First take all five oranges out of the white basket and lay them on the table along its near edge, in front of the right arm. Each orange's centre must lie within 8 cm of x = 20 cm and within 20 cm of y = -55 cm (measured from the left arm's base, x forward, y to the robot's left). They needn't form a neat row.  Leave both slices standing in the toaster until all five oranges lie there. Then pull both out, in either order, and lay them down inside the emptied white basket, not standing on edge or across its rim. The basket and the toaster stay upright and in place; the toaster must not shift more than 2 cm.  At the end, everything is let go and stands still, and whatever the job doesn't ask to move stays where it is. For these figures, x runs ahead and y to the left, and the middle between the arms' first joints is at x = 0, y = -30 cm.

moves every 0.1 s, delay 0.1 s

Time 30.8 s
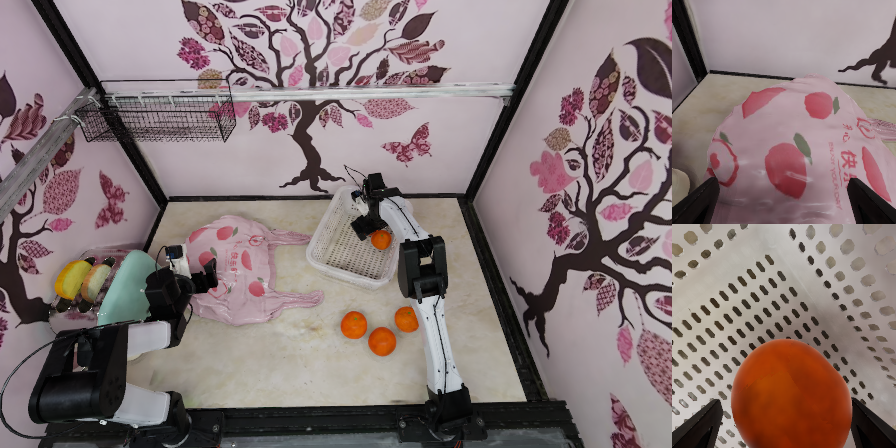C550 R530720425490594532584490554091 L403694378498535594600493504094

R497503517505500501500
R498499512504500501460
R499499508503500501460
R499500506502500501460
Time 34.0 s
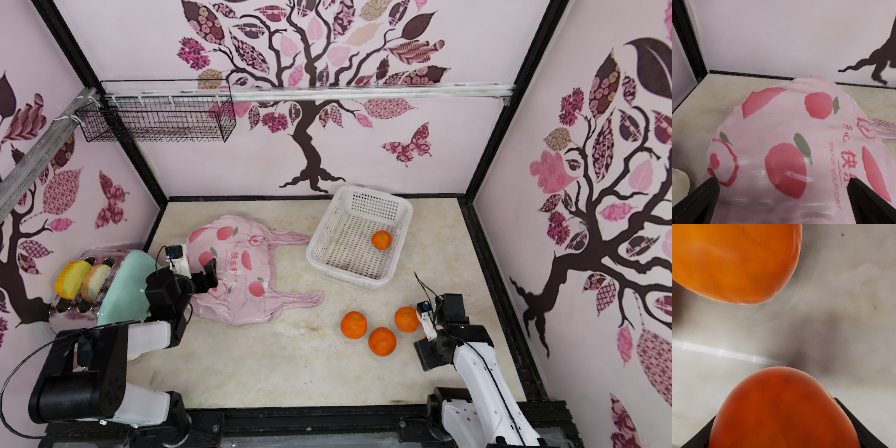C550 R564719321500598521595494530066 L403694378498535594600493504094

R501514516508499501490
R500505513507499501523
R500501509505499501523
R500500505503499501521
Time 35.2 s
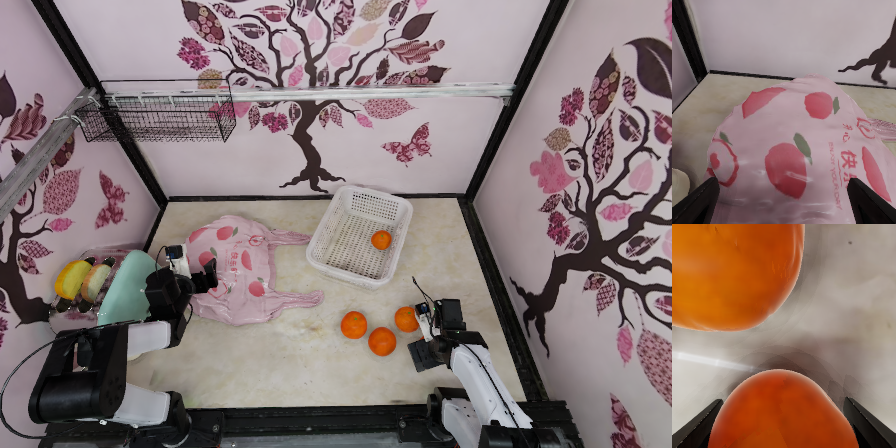C550 R564720325500596527595492530087 L403694378498535594600493504094

R490424517499493497500
R484427524496489495500
R479446540493486492500
R478463553491485491500
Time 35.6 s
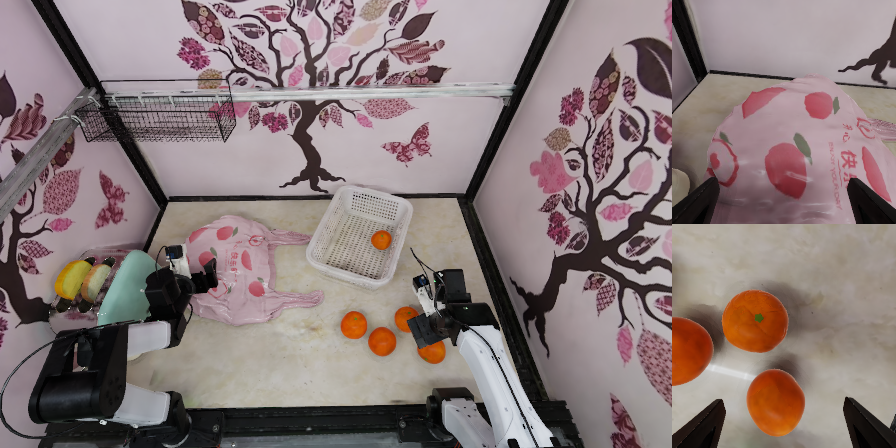C550 R559695337498595531590489541087 L403694378498535594600493504094

R477477566493484489500
R476482574496481488500
R475480579500479488500
R475481581500477487500
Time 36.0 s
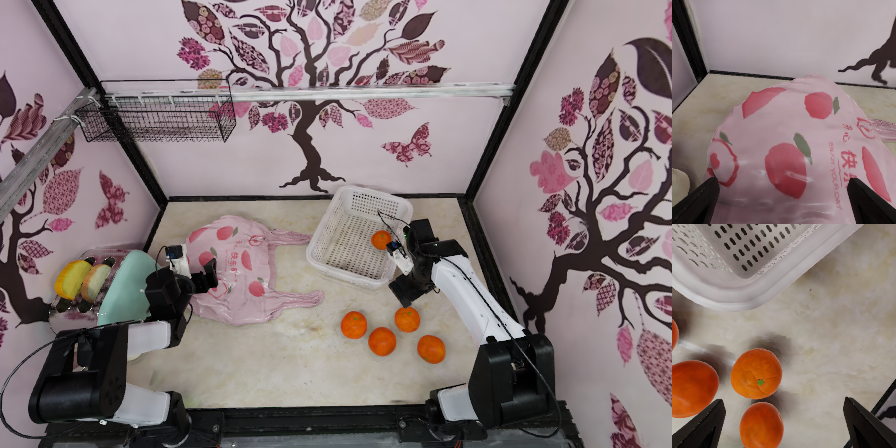C550 R549690361502597523580485558087 L403694378498535594600493504094

R476483581499477487500
R476485579498477487500
R478492574497478488500
R480499569496480488500
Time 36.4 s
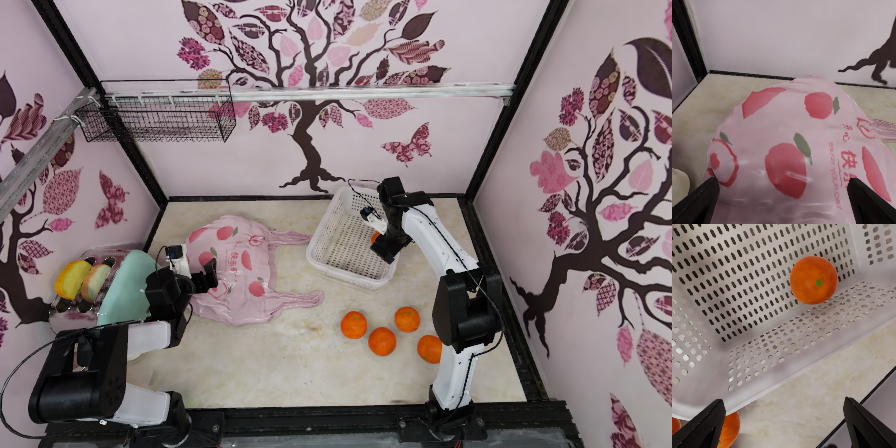C550 R539686392506596526564476573087 L403694378498535594600493504094

R487512552494483489500
R493523537493487490500
R500525513492491492500
R503521502494493494500
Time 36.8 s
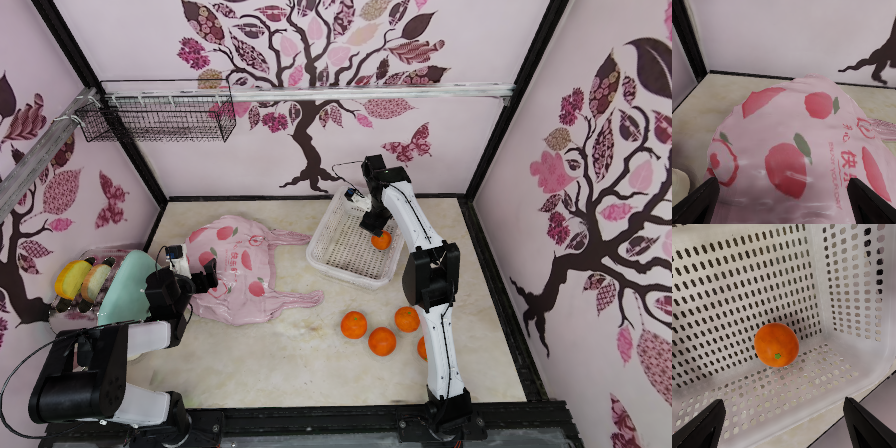C550 R535692410509596526552473581087 L403694378498535594600493504094

R504510496496496496500
R503503497498497497500
R502498499
R503498499
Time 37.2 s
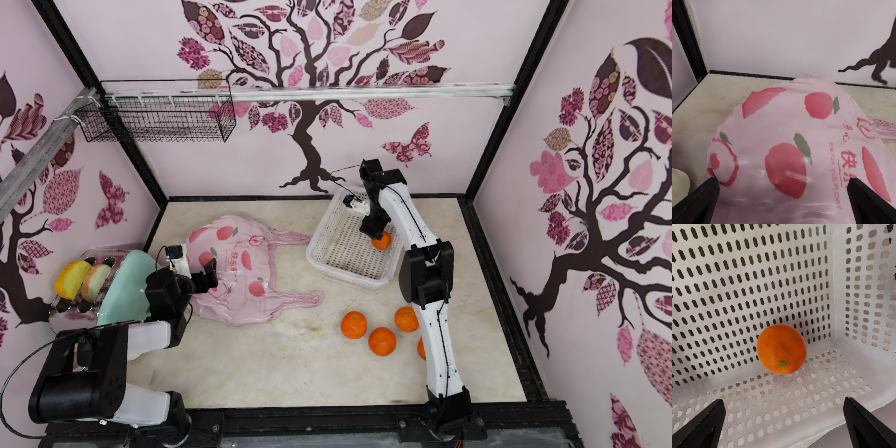C550 R535695409510597523549475584087 L403694378498535594600493504094

R502498499
R502498499
R502498499
R502498499
R503498499
R502498499
R502498499
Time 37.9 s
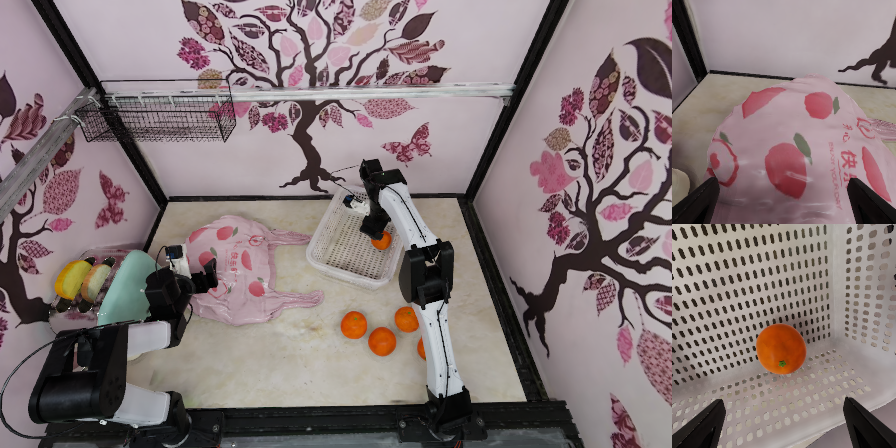C550 R535695409510597523548475584087 L403694378498535594600493504094

R502498499
R502498499
R502498499
R501498499
R502498499
R502498499
R502498499
R502498499
R501498499
R502498499
R501498499
R501498499
R501498498
R501498499
R502505500
R503512501498500499500
R507531504497500499500
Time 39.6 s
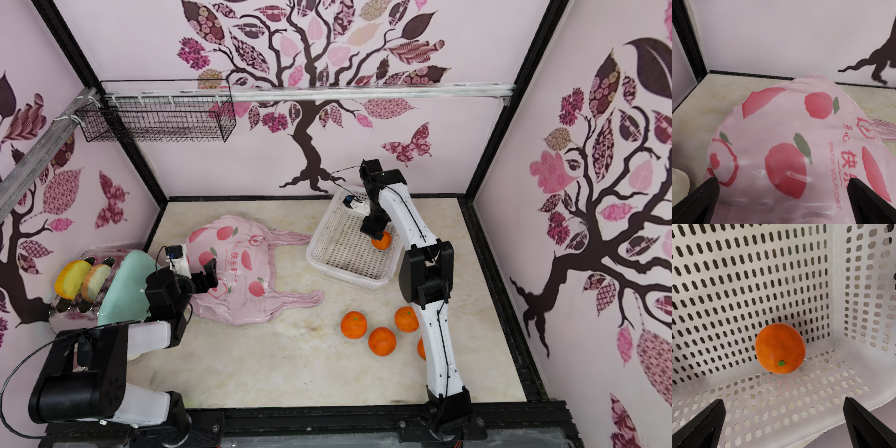C550 R536697409511597522548475584087 L403694378498535594600493504094

R509544509496500498500
R510557511496500498500
R511559514
R510551513
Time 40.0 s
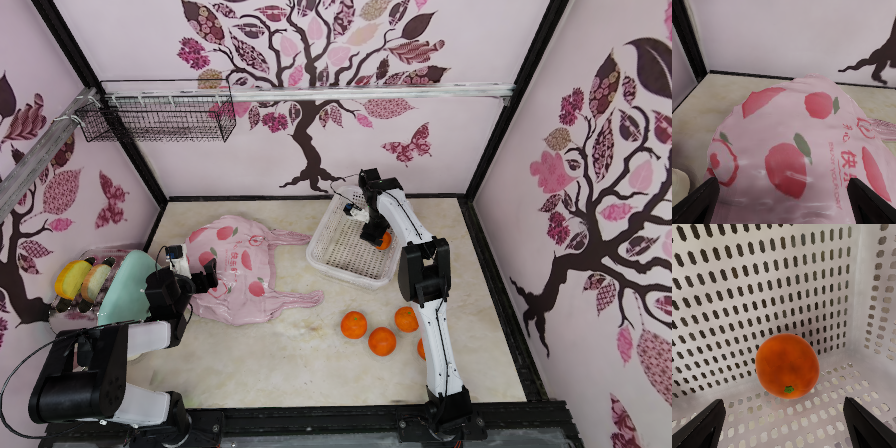C550 R537710410512598518547478586087 L403694378498535594600493504094

R508541514
R505527513
R503521509
R503515505500500501460
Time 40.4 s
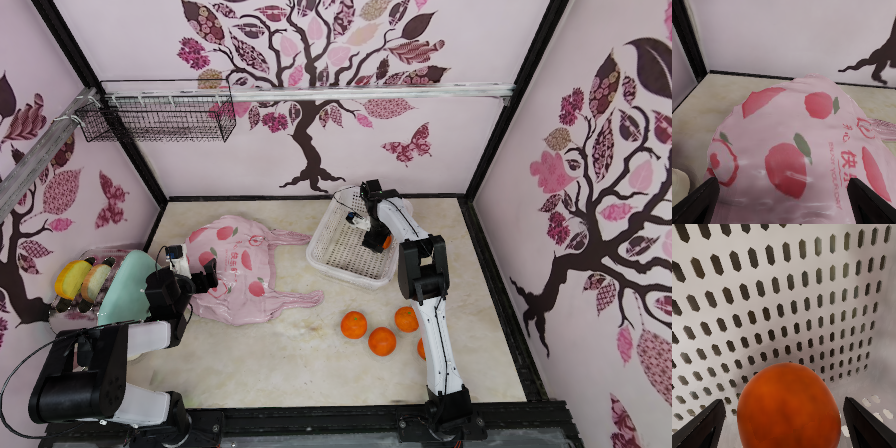C550 R538719413512597520547477585087 L403694378498535594600493504094

R503512502499500500460
R504511500498500500460
R504511499497500500460
R504511499497500500460
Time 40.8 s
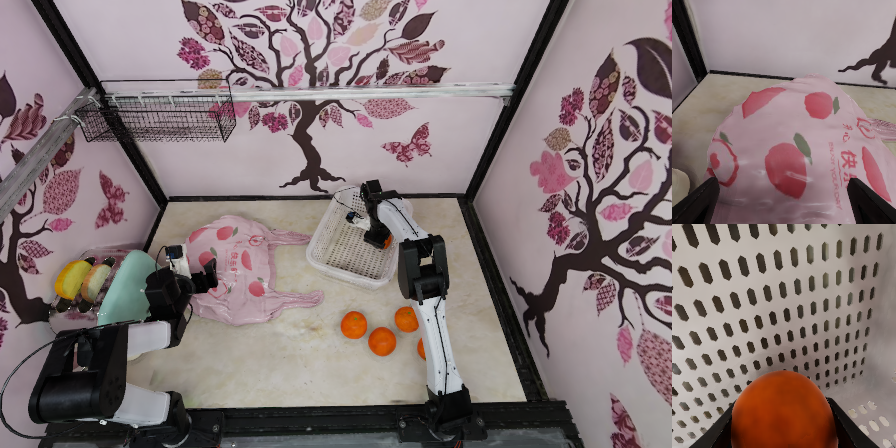C550 R538719414512597521546476585059 L403694378498535594600493504094

R504510499498501500460
R504501498
R503493497
R502469494
R500446493
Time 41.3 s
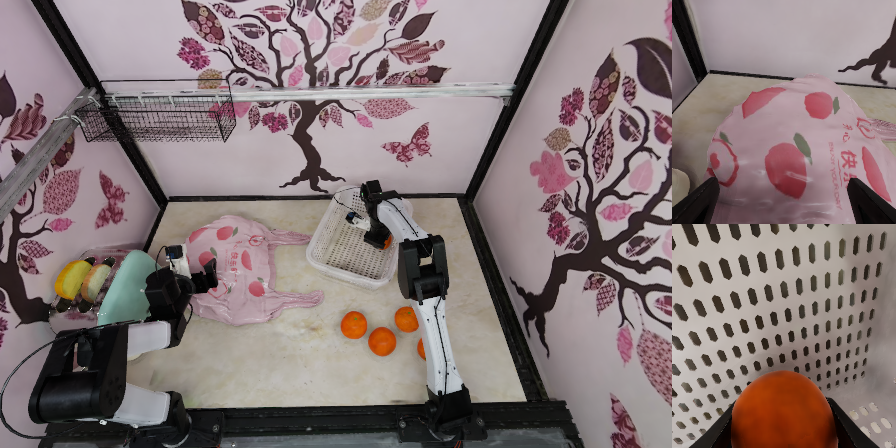C550 R539718414512597520546476585059 L403694378498535594600493504094

R503425485502508501490
R507418474502514501490
R519431451497521500490
R526436439496525500490
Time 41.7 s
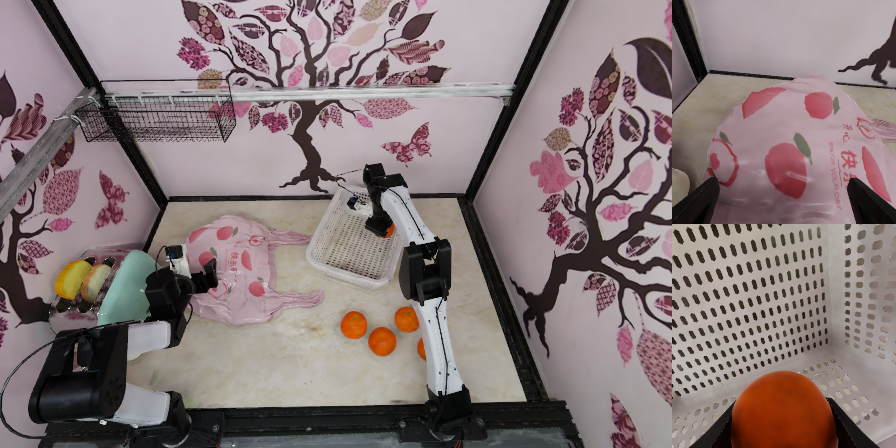C550 R540698411513597522554475580059 L403694378498535594600493504094

R537455426496531500490
R545475419496535499490
R551495419498539499490
R552505427502541499490
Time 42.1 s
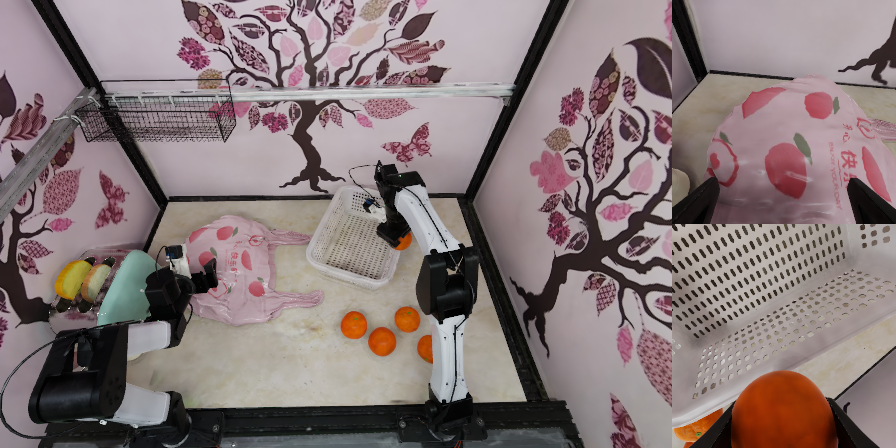C550 R551689384519598508574480564059 L403694378498535594600493504094

R550508433506541499490
R548507436507541499490
R547511438508539499490
R546518439507538498490
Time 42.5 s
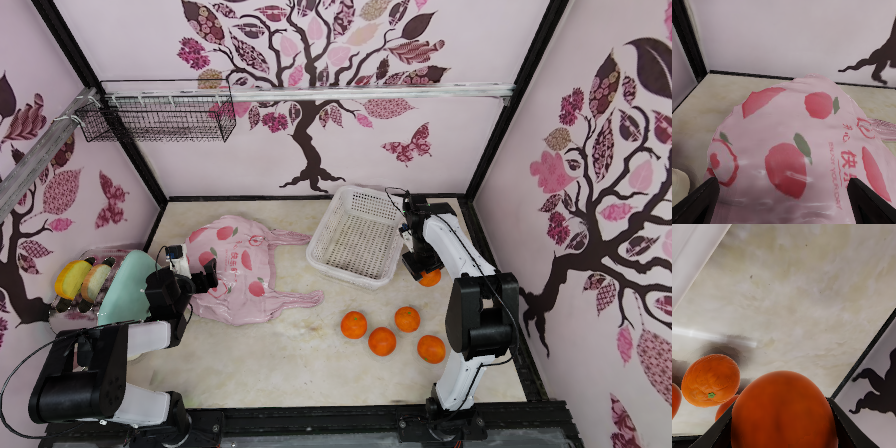C550 R567694360522598500593479530059 L403694378498535594600493504094

R540534445506534498490
R535546454505530498490
R524553472505523498490
R517553488506517497490
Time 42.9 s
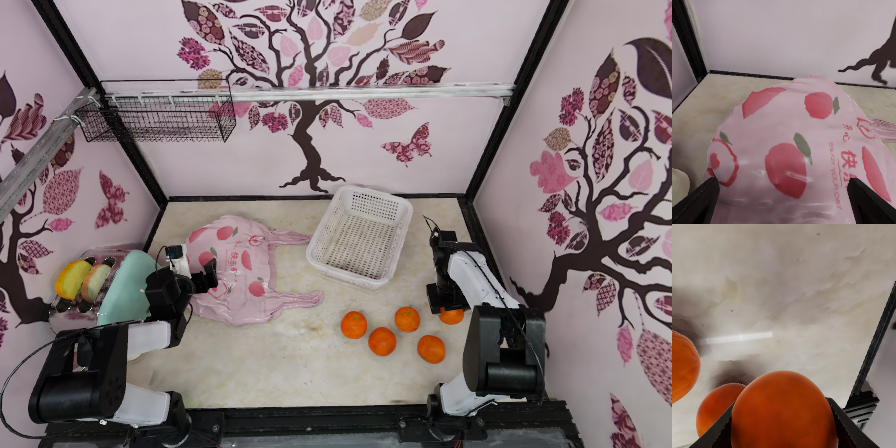C550 R579708340522597491598478500059 L403694378498535594600493504094

R510543503508510497490 L499493498500500500460
R507537509507506497490 L499486496501499500460
R505527510506504498490 L498466490502499501463
R505519509505503498490 L496448485503498502483
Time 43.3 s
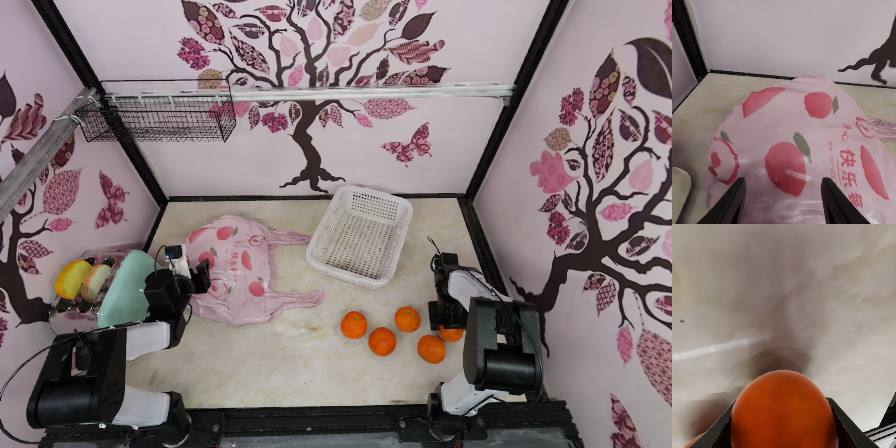C550 R580721338522597493597477494059 L403692377498534594600493504048

R505511506504503498525 L488435477503497502491
R504511506503503498524 L480433471502496503500
R504504506503503498522 L465450461498495503500
R502491503501503499500 L459467455494497502500
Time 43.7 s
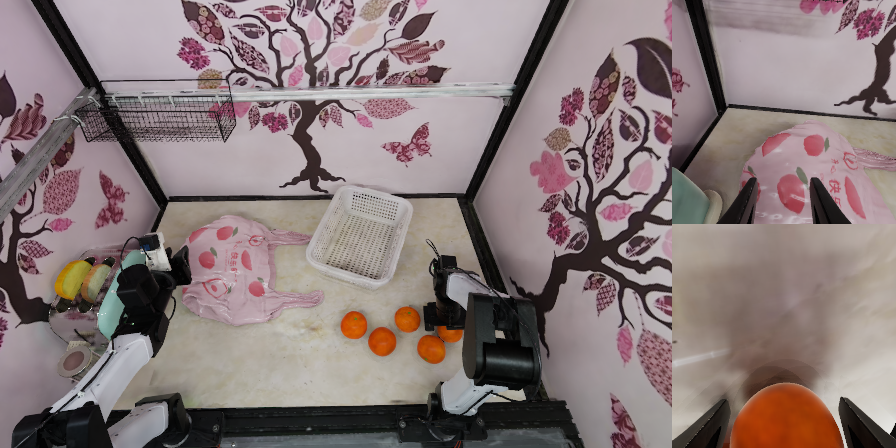C550 R581723339523597495597477493081 L396664369491521597599496510039

R499470502501503499500 L451488452492500501500
R497449504501503499500 L451498453493503500500
R497426509505502500500 L453507455495506499500
R496416510506501501500 L459507459498510500500
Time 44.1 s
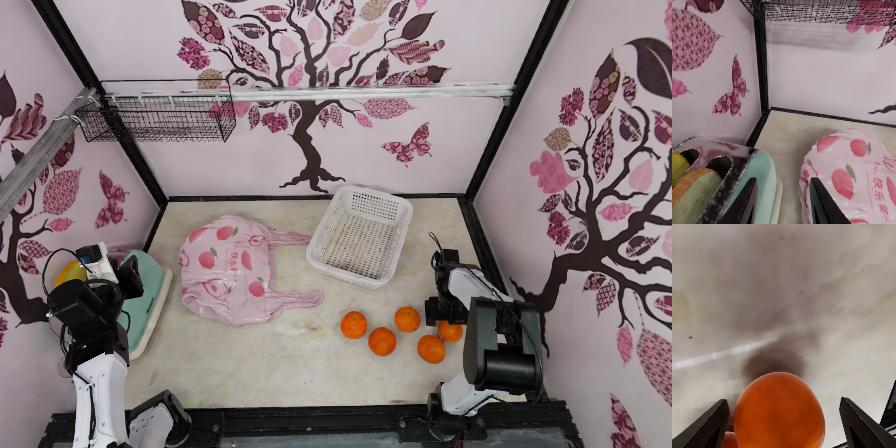C550 R581711344524597499597477490082 L372660352478525594597498523039

R499423514506501503500 L467502466501512501500
R502434518505500504500 L473496472504513502500
R505453520503500505500 L482493480504513503500
R507467521501500504500 L486492483504511504500
